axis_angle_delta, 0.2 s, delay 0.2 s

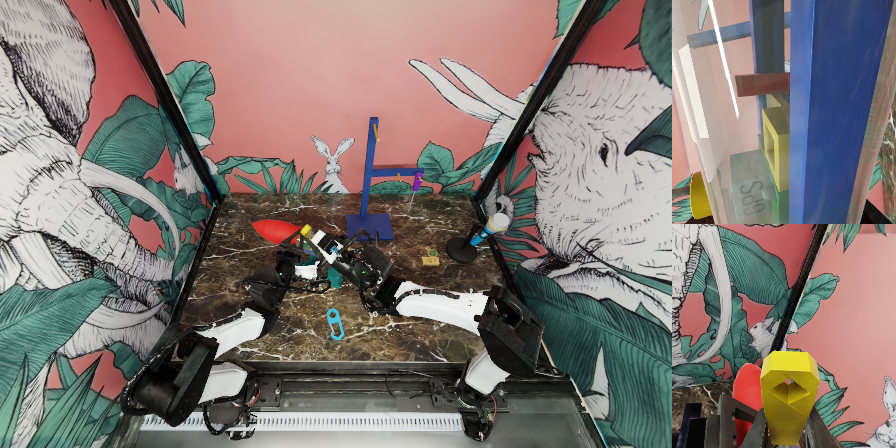R 303 121 328, 60 78 18, 70 -62 35, 23. L 357 163 228, 95 -32 7, 12 15 -98, 71. Camera -106 52 886, 62 0 -78, 0 -100 0

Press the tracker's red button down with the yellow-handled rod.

right position: 0.0 0.0 -0.6; rotation: -0.70 0.67 0.27 1.3; gripper: 0.0
left position: 0.0 0.0 0.0; rotation: 0.12 0.02 -0.99 0.1; gripper: 3.0
